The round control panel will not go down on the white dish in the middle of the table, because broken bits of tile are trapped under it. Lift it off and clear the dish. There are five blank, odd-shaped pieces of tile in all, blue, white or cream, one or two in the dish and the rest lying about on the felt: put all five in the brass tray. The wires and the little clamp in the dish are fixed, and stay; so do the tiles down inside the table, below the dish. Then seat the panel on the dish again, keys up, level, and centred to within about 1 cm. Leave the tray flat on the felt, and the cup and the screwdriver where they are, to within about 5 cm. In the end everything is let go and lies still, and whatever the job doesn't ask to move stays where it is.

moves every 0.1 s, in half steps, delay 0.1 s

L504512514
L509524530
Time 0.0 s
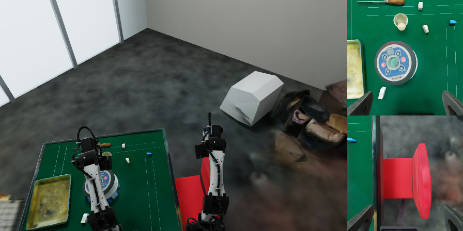C545 R544760437493588546599501513094 L407760417492588546599501515094

L513540550496496499500
L517550566494492498500
L512554575492488498500
L510554575492484498500
L508550574494482498462
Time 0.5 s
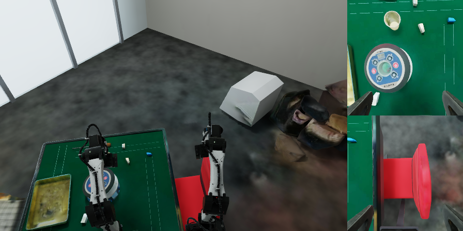C545 R544760437493588546599501513094 L412769426496591541599499513094

L510550573494482498462
L510550573492482498480
L510550575492482498500
L511544577494482498500
L510534581498482499500
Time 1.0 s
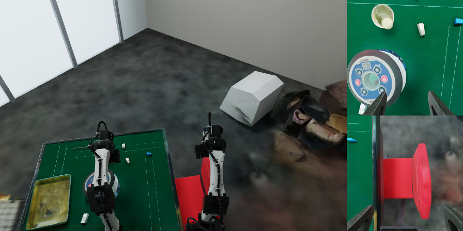C545 R544760437493588546599501513094 L417784440497596529598497521056

L512530581500484500500
L512532580498484499500
L513536578496484501500
L513540576494484500500
L515542572494484500500
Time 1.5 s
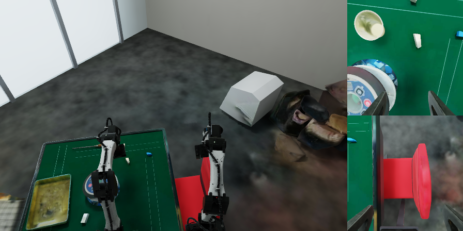C545 R544760437493588546599501513094 L420793454498597524596496526056

L514546568492484499500
L515552559490484499500
L513558550488486498500
L511568537484486497500
L510574528482486496500
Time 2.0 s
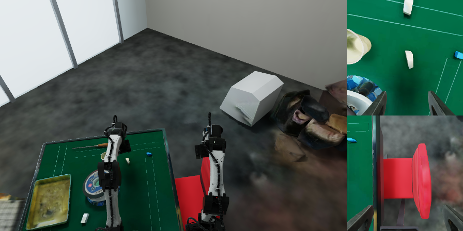C545 R544760437493588546599501513094 L424806469498598520594495534056

L509580518482486496500
L510580509482488496500
L510556503486490498500
L508548502490492497500
L508540502495494496500
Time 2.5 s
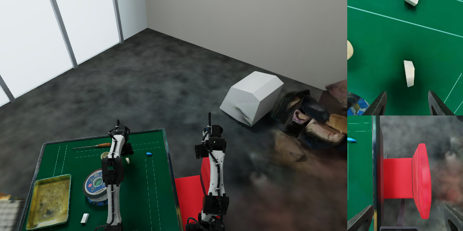C545 R544760437493588546599501513094 L424820471499599511592497539056

L506542502497494497500
L506544500494494498500
L504548493492496498500
L504546493492496498500
L505544491492498498500
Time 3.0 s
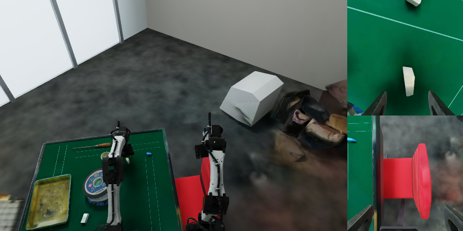C545 R544760437493588546599501513094 L424824473499599511591496541056

L504542493492498498500
L504540493492498498500
L505542491492498498500
L504544489492498498500
L506540489492498498500
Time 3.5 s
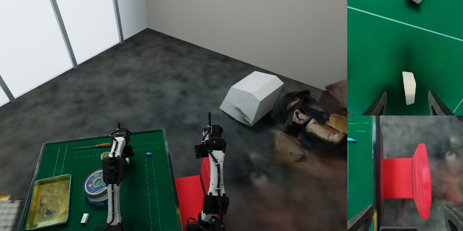C545 R544760437493588546599501513094 L424827473499599511591496541056

L505532491492498498500
L504526493494498498500
L505524491492498498500
L506524489492498498500
L504524487492498498500
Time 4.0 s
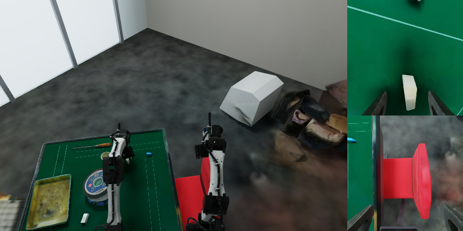C545 R544760437493588546599501513094 L424829473499599512591496541056

L504524487492498498500
L504524487492498499500
L506520489492498498500
L504520489492498498500
L506520489492498498500
L506520489492498498500
L506520489492498498500
L506520489492498498500
L506518489492498498500
L504518489492498498500
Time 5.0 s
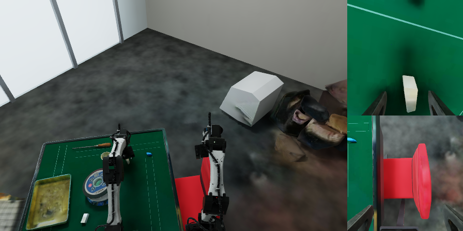C545 R544760437493588546599501513094 L424830473499599511591496541056

L503514490494498500500
L502508492
L502506492
L502506492
L502506492
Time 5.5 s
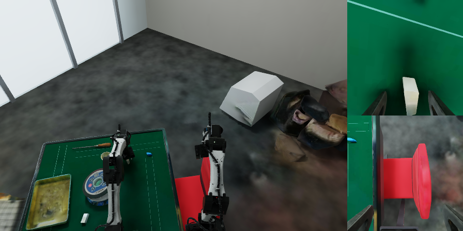C545 R544760437493588546599501513094 L424831473499599510591496542056

L502506492
L504506493
L502506492
L504506493
L504506493
L502506492496500499495
L502506492496500499495
L502506492496500501494
L502506492496500501494
L502506492496500501494
L502506492496500501494
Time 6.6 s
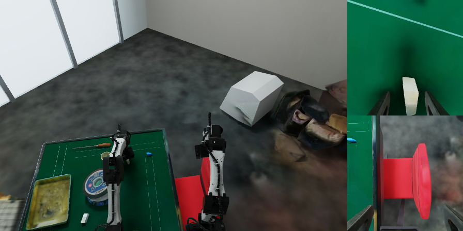C545 R544760437493588546599501513094 L424831473499599510591496542047

L502506492496500499494
L502506492496500499494
L502506494496500499494
L502506494496500499494
L502506494496500499494
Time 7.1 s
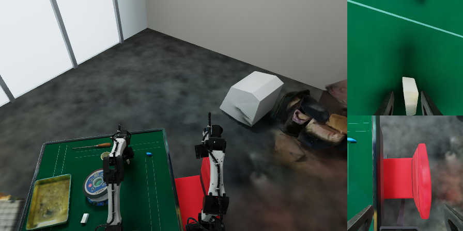C545 R544760437493588546599501513094 L425831473499599510591496542036

L501504496498500499494
L501502496498500499494
L501500496498500499494
L501500496498500499494
L501500496498500499494
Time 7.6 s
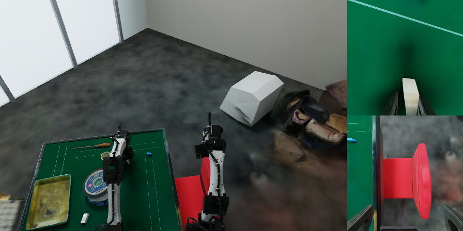C545 R544760437493588546599501513094 L425832473499600510591496542024

L501500496498500499494
L501500496498500499494
L501500496498500499494
L501500496498500499494
L501500496498500499494
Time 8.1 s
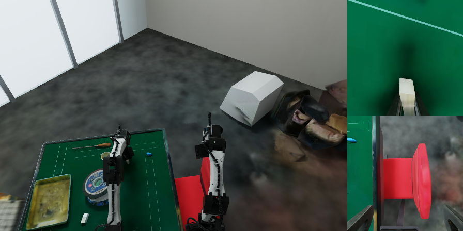C545 R544760437493588546599501513094 L425832473500600510591496542017

L501500496498500499495
L501500496498500499495
L501480496500500500507
L501460496
L497430495504500501500
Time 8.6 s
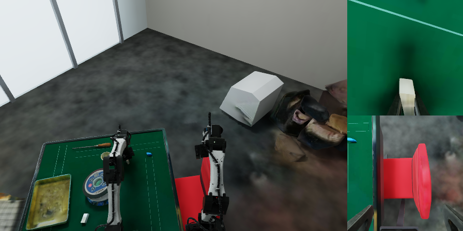C545 R544760437493588546599501513094 L425831472500600509591497542016

L494404500512502502500
L485386501518502504500
L477366499522504505500
L465346499527504507500
L454338500531506508500
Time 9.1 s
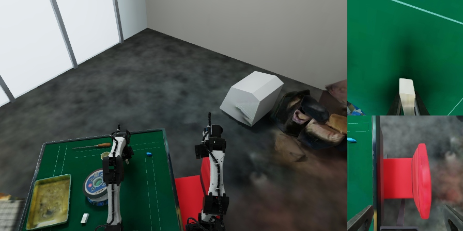C545 R544760437493588546599501513094 L425825469500600506591498542016

L440346491530506510500
L433358487529506509500
L431366480526506510500
L433370479524508512500
L432374476523508514500
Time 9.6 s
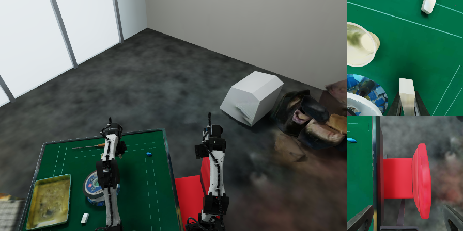C545 R544760437493588546599501513094 L415806466498599516591495542016

L430374475524508516500
L422380469524508516500
L416384467524508518500
L409396464521508519500
L407406462519510521500
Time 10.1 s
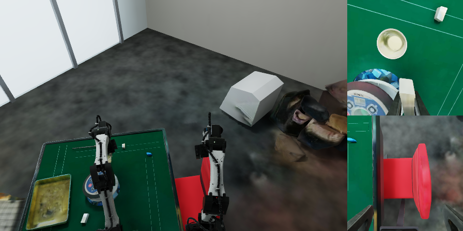C545 R544760437493588546599501513094 L403795461495598520591496541016

L406420459517510520500
L407428457516510522500
L405436455514510521500
L408444452512510521500
L408454454510510522500
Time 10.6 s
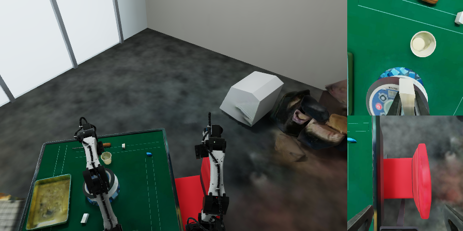C545 R544760437493588546599501513094 L387790453491597521592500540016

L407458455508510521500
L408462458510512522500
L408464460510512522500
L407474462508512521500
L406476466510512522500
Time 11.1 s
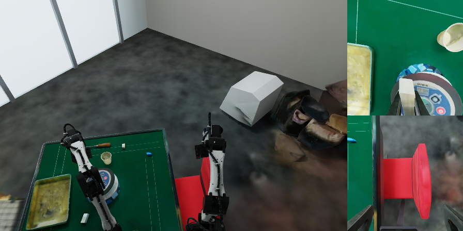C545 R544760437493588546599501513094 L369792442489598517592504538016

L407486470508512521500
L409498471505510518500
L408506473505510518500
L407520474501510515500
L405532474500512515500
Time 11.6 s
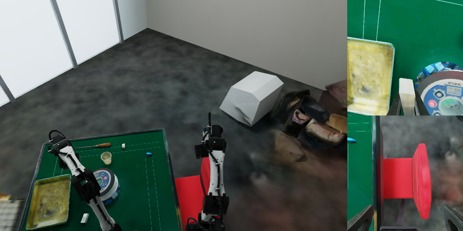C545 R544760437493588546599501513094 L355794434485597517593508536016

L405538474498512512500
L405536476498512512500
L407532476500512513500
L409534481500512513500
L410532486502510513500
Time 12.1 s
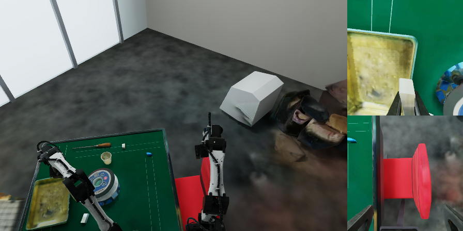C545 R544760437493588546599501513094 L343806426488599510594507534016

L420538493503510511500
L430544496503510511500
L447526502503510511500
L456524507505508512500
L462524509505508510500
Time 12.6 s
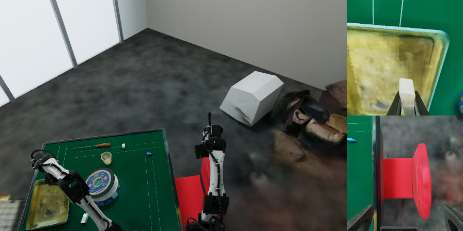C545 R544760437493588546599501513094 L335818423492599507595506531016

L462528507505506510500
L468524502503504509500
L472524502503504509500
L475522500505504510500
L475522500505504510500
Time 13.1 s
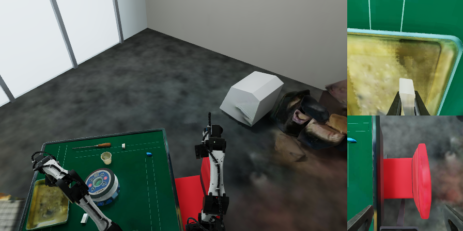C545 R544760437493588546599501513094 L333823424491599507595506530016

L475520500505504510500
L474512502505504510500
L474512502505504510500
L475514500505504510500
L477516499504504508500
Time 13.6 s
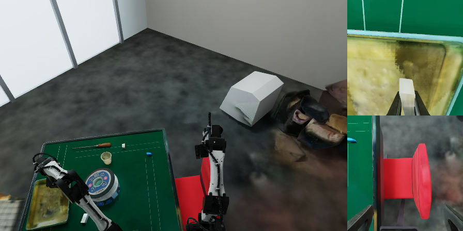C545 R544760437493588546599501513094 L333827424491599507595507530016

L477510499504502508518
L475504500504502508518
L477502499504502508511
L477500499504502508500
L477500499506502508500
